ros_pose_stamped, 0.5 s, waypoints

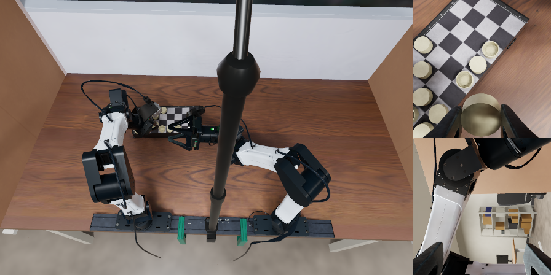R 221 140 318, -6 99 12, -11 12 -99, 58. L 348 245 174, 45 -42 -79, -73 -68 -6, 30. Camera -196 21 996, 51 1 -86, 3 -100 1
right_pose: {position: {x: 0.2213, y: 0.1395, z: 0.3177}, orientation: {x: -0.662, y: 0.015, z: 0.061, w: 0.747}}
right_gripper: {position: 0.0578}
left_pose: {position: {x: 0.3480, y: 0.2451, z: 0.1744}, orientation: {x: 0.862, y: -0.386, z: 0.309, w: 0.106}}
left_gripper: {position: 0.0296}

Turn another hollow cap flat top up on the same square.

right_pose: {position: {x: 0.2214, y: 0.1396, z: 0.3176}, orientation: {x: -0.662, y: 0.015, z: 0.060, w: 0.747}}
right_gripper: {position: 0.0582}
left_pose: {position: {x: 0.4006, y: 0.2690, z: 0.1139}, orientation: {x: 0.882, y: -0.439, z: 0.165, w: 0.034}}
left_gripper: {position: 0.0244}
